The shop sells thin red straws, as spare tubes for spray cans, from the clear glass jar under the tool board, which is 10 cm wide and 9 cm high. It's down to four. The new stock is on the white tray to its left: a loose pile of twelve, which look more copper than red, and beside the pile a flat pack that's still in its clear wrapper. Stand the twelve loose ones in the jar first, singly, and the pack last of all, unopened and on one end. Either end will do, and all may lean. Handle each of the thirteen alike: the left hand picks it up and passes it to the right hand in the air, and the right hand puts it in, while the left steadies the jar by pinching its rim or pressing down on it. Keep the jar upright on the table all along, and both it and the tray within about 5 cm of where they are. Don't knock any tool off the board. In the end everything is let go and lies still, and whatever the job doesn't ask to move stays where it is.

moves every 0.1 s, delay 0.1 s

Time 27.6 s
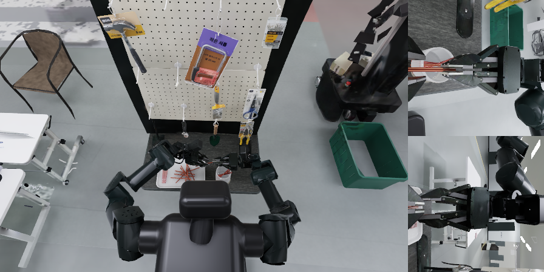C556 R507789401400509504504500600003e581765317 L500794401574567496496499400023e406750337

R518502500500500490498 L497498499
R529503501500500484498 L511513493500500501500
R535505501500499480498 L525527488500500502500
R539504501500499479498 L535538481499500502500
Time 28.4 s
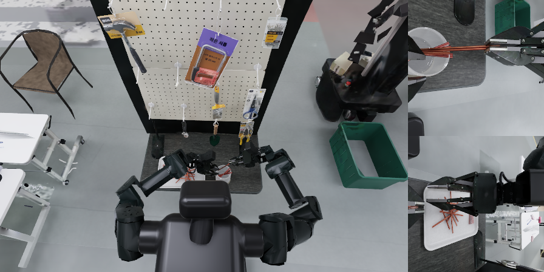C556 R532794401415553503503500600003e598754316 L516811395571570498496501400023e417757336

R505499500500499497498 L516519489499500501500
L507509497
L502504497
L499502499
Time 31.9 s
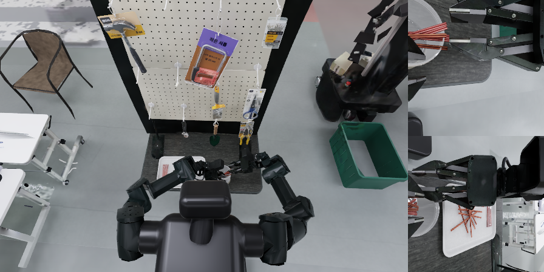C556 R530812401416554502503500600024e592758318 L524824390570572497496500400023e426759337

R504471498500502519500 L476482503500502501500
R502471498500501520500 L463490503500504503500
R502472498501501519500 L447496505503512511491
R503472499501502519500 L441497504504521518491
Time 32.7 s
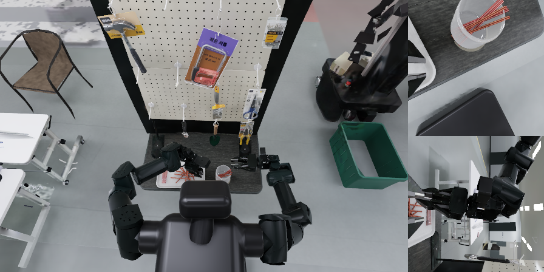C556 R532790399401509504504500600024e589762315 L487818396530594482448500414015e412741347

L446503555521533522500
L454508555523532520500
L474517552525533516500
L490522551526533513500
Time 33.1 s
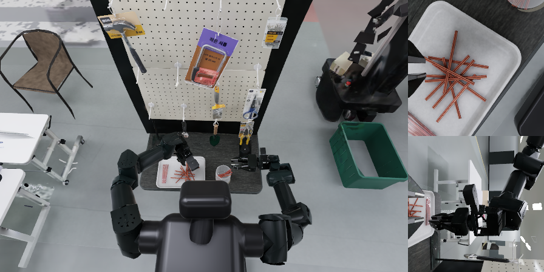C556 R532790399400509504504500600024e589762315 L466821418496600509413501450015e418732354

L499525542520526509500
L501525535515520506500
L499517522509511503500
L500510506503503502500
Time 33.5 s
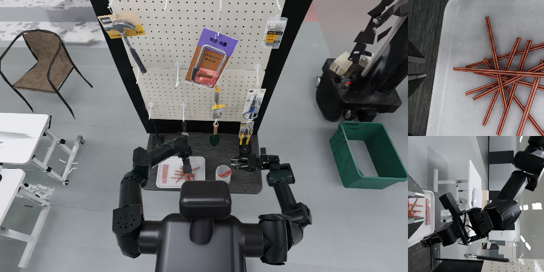C556 R532790399400509504504500600024e589762315 L465830436494592539401501484015e429733357

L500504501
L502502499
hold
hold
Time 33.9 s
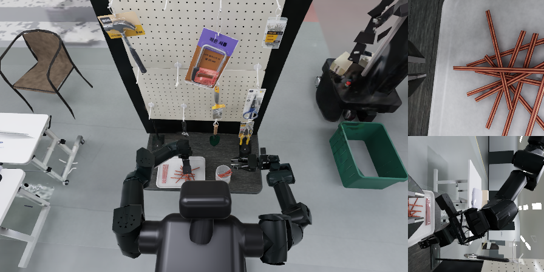C556 R532790399400509504504500600024e589762315 L465832437493591541401499485015e431734356

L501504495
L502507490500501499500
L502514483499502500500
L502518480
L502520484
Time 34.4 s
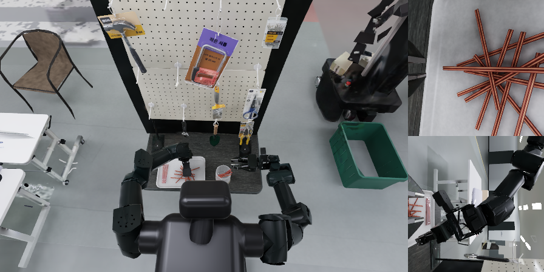C556 R532790399400509504504500600024e589762315 L465835433494591541401500486015e429735355

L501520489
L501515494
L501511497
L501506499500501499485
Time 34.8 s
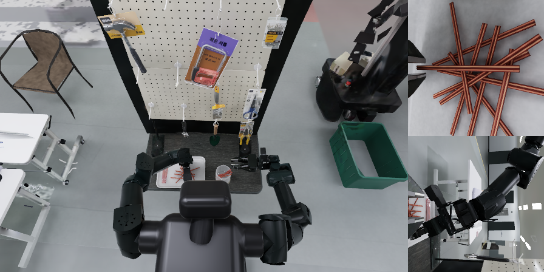C556 R532790399400509504504500600024e589762315 L466841429494591540401499486015e430738354

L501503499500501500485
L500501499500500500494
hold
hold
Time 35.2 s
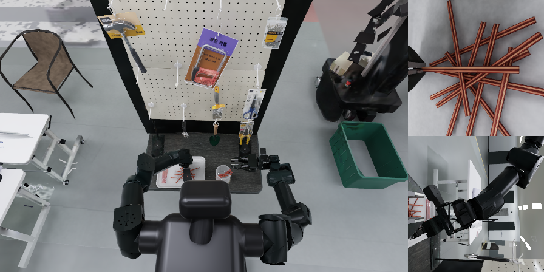C556 R532790399400509504504500600024e589762315 L466843429494591541401500487003e431739354

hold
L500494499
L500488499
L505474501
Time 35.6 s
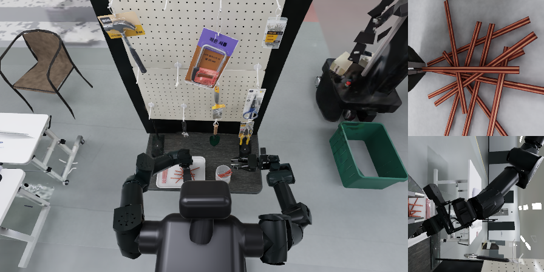C556 R532790399400509504504500600024e589762315 L466842428494591540401499487003e429738354

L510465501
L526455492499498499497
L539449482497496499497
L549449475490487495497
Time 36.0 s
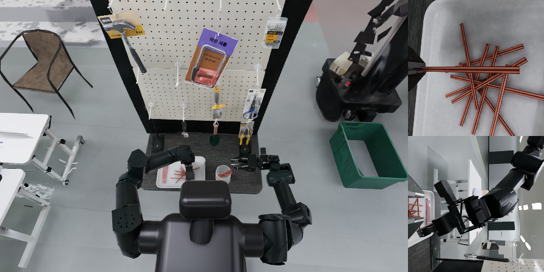C556 R532790399400509504504500600024e589762315 L471828424492592538401498483003e423733355

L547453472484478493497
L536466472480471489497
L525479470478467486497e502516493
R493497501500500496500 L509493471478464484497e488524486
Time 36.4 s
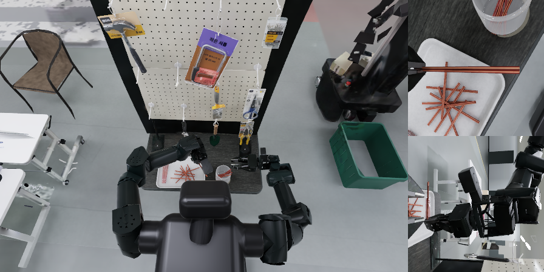C556 R532790399400509504504500600024e589762315 L486813413493599515410500456003e425731357

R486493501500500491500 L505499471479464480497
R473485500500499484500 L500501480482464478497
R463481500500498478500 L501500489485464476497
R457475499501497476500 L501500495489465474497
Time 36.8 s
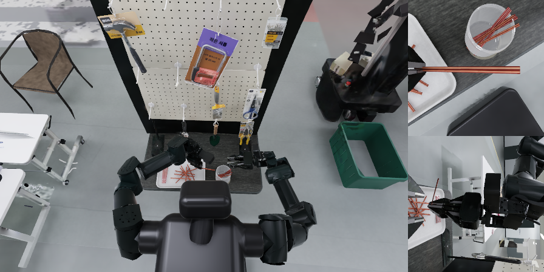C556 R525787400404526506507502600024e594759315 L489811403525596486451500413003e417742349

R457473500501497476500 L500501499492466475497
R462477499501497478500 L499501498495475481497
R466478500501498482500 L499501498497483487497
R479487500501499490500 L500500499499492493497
